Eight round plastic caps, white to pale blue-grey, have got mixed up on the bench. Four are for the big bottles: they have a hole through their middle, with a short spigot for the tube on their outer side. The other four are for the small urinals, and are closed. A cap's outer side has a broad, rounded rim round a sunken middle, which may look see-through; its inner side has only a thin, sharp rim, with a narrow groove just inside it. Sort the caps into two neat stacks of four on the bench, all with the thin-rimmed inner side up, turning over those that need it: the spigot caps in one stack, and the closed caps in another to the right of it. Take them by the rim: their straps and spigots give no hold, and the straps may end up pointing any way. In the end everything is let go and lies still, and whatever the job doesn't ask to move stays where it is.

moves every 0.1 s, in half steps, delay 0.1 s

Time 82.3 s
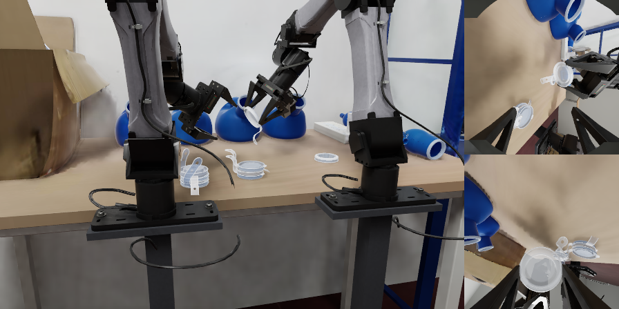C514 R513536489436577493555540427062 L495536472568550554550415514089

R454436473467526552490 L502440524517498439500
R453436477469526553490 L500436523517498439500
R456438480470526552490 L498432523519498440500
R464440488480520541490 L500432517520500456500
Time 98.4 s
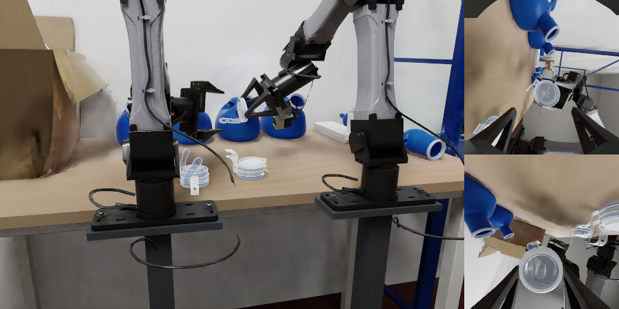C514 R506531485414550495524532408061 L492531478577513562505401515089

R474458484493502519490 L507460501514504488500
R473462482495500514490 L510462504514504494500
R473464479496498513490 L513470507511504497500
R474468478496496510490 L513476507508504497500
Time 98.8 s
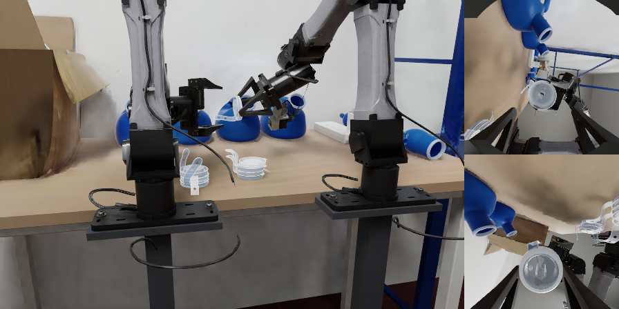C514 R503530485411546497520531407061 L492528479578507563499401512089

R481468479496498510490 L510478507507502498500
R487470482497498509490 L510478507508504500500
R491470480497498509490 L510478507508504500500
R491472480497496509490 L510478507508504500500
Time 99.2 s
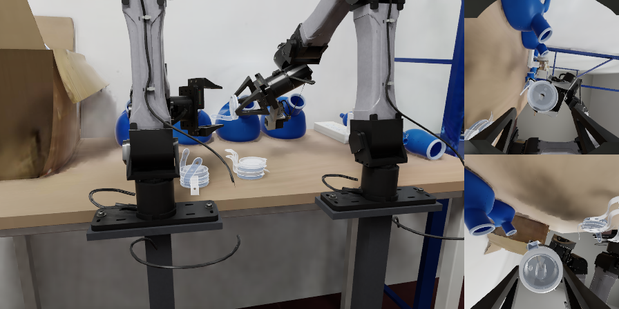C514 R501530485411545497519531407061 L492528479578507563499401513089

R492472479497496509490 L510478507508502500500
R492472479497496509490 L509478508508502500500
R493476482497496509490 L504480507508502500500
R495484487497498506490 L502484504507500501500
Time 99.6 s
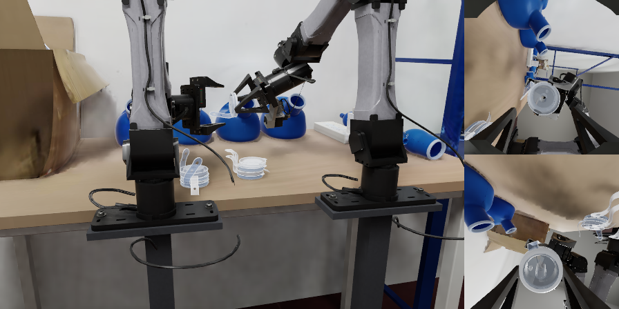C514 R501527484410544496519532407061 L493527480579506562499401512089

R498494493 L500492503
R500500497
hold
hold
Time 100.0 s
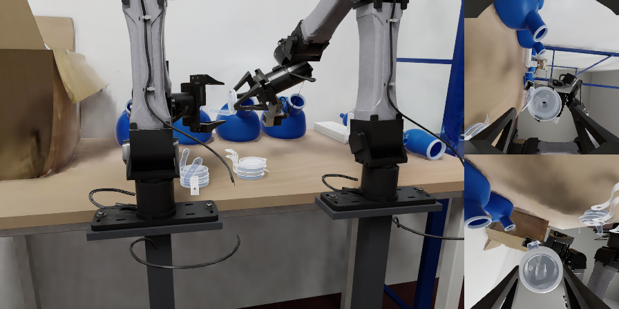C514 R500526482409542495519530407061 L493526480579505562499401510089

hold
L526496508
L548496516
L541496515
L514502514
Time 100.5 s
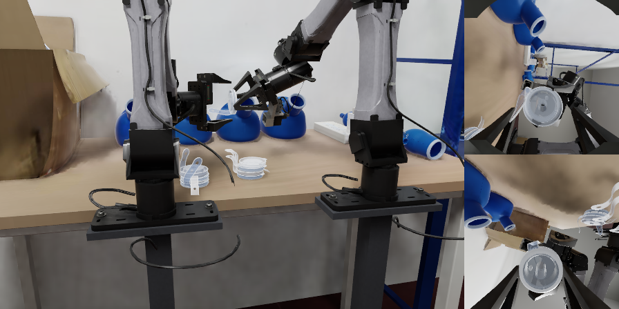C514 R500526482409542495519530407061 L499524480581504559499400508089

L492508511497492500500
L492510509497494500500
L493510507
L493510507
